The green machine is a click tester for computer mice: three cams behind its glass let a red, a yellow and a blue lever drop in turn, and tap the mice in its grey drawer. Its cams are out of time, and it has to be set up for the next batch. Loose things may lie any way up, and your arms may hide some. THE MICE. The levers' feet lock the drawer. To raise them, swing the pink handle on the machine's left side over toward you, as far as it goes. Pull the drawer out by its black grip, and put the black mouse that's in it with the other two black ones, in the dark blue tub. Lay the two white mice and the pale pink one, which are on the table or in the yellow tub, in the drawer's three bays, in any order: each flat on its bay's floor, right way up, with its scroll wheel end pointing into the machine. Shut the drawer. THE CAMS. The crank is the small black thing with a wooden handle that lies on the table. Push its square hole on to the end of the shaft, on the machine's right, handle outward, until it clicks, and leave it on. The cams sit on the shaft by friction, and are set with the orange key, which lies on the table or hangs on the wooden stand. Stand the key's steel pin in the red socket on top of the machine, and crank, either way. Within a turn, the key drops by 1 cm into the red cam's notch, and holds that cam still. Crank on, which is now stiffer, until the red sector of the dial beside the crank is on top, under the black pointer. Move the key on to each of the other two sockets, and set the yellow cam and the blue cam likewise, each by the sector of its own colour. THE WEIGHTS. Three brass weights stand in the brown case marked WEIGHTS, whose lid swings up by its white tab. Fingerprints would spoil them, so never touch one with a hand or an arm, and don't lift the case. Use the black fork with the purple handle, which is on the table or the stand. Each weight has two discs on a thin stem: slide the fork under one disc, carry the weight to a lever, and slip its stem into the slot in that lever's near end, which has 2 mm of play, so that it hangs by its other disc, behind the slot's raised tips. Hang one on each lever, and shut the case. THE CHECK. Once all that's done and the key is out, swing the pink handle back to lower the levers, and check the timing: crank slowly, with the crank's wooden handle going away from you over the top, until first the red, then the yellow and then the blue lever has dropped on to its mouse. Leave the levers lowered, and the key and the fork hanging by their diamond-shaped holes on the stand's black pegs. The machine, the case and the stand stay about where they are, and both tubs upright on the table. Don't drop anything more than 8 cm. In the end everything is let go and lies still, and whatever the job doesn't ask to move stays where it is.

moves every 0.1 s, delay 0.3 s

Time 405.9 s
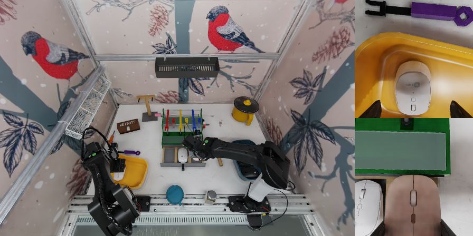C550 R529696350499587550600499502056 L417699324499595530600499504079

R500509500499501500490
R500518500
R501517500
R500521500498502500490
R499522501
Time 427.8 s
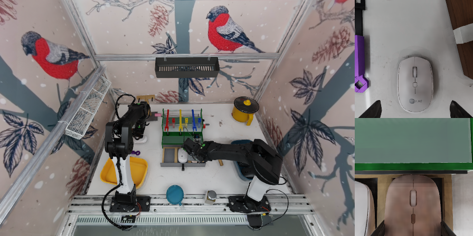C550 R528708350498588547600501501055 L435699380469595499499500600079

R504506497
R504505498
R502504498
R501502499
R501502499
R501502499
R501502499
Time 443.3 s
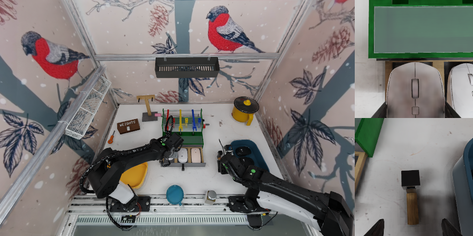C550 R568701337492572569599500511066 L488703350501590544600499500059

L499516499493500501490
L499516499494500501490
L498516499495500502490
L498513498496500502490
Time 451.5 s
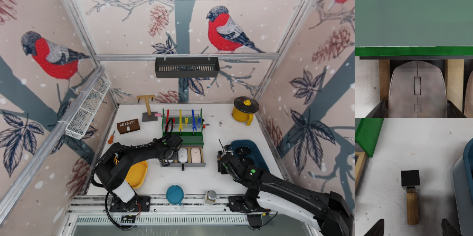C550 R568701337492572569599500511065 L487709349499592539600501499069

L516452475505497499500
L527478460
L530498453498496500500
L532511452498495500500
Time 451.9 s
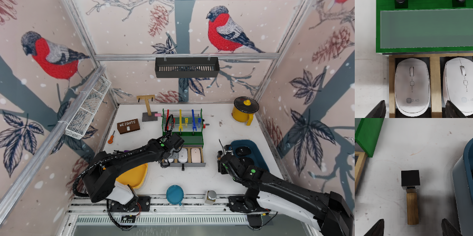C550 R568701337492572569599500511065 L492693345502587550600499497069

L534516455498493499500
L527524470499493498500
L520530484500492497500
L510533498501493497500
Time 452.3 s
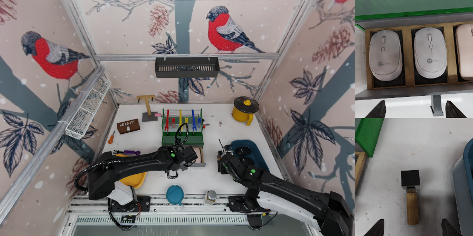C550 R568701337492572569599500511065 L505696327502588547600501493069

L505534504502494497500
L503521505502496497500
L505508505502498496500
L505500504502498496500
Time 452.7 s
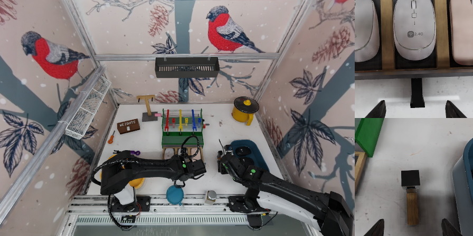C550 R568701337492572569599500511065 L508706324500589546600502498069

L503499503502499498500
hold
L498500501
L498500501
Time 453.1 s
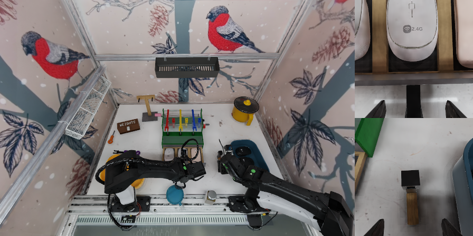C550 R568701337492572569599500511065 L510708325502588547600498498069

L497500501
L497500501
L497500501
L497500501
L497500501
L498500501
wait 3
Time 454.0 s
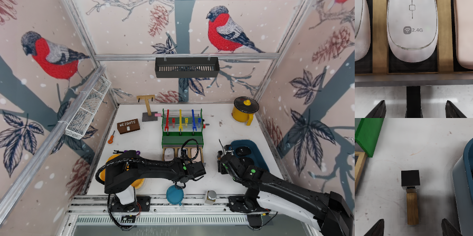C550 R568701337492572569599500511065 L509709325502588547600499498069

L500500510500499499493
L500500519500499500493
L500500531503499500486
L503500537506501500487
L507498544513503500492
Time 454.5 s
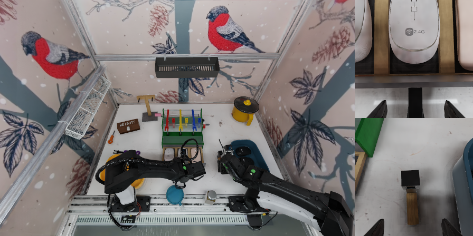C550 R568701337492572569599500511065 L508709329500588548600499502060

L508495552520503499500
L508494558525502499500
L508493561528502499500
L508492556524501499500
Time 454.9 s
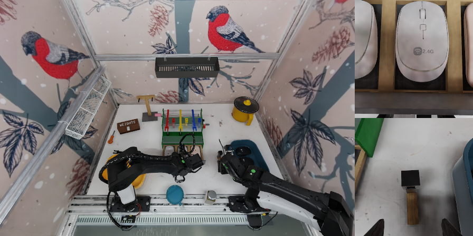C550 R568701337492572569599500511065 L507710338499585553600500502050

L508490550519501499500
L508489542513501499500
L508489537509501498500
L508489533507501498500
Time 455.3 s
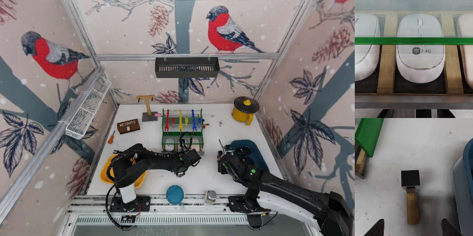C550 R568701337492572569599500511065 L507711352499573569600500501050

L509489531506501498500
L509489526505501498500
L510489522504502497500
L510490509503502497500
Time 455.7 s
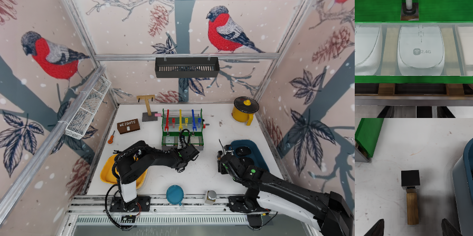C550 R568701337492572569599500511065 L507711361498569572600502501050

L510490500504501496500
L510488490504500496500
L509487481504500496500
L506482474503500496500
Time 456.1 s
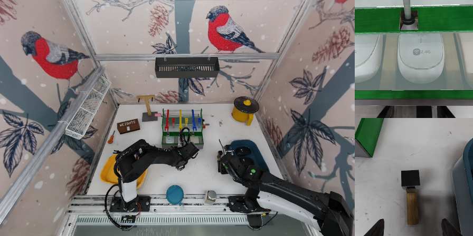C550 R568701337492572569599500511065 L507711361498569572600503500050

L503477471502500496500
L500479482502499497500
L499486491
L497494497
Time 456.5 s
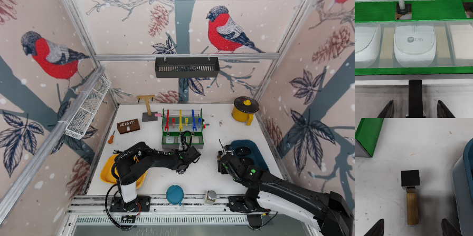C550 R568701337492572569599500511065 L509708354500568574600501499050

L499497498
L500496499
L500496500
L501496500
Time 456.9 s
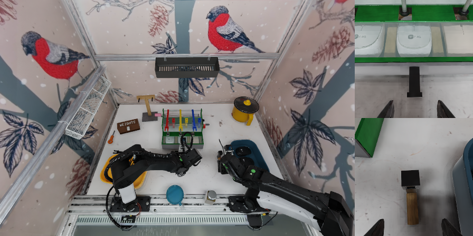C550 R568701337492572569599500511065 L509705352500567574600500500050

L501495500
L501496500
L501495500
L501495500
L501495500
L501495500
L487488498499499498500
L474480495497499498500
L457471492495498497500
L448467491493498497500
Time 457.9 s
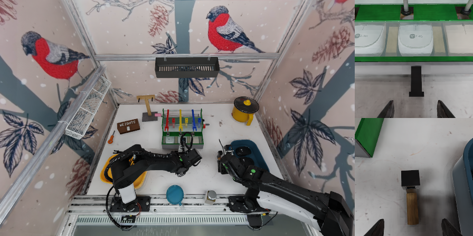C550 R568701337492572569599500511065 L508705352500567574600501500050

L442471489491499498500
L441475486489501500500
L439483488489503501500
L438488490489505502500
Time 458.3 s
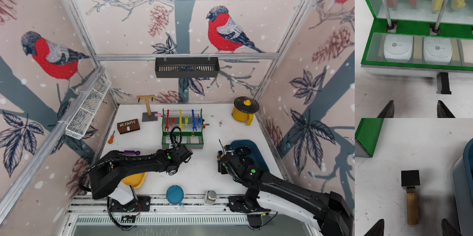C550 R568701337492572569599500511065 L492692350499568574600493507050

L438494494491506501500
L441497498492508500500
L445500503494510499500
L449501507497513499500
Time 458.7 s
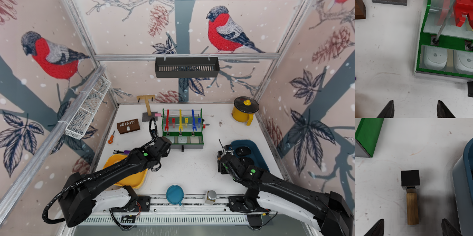C550 R568701337492572569599500511065 L468684350496571570599491514050

L454503512500515498500
L457502517504517498500
L459500526509518498500
L460499533512518500500
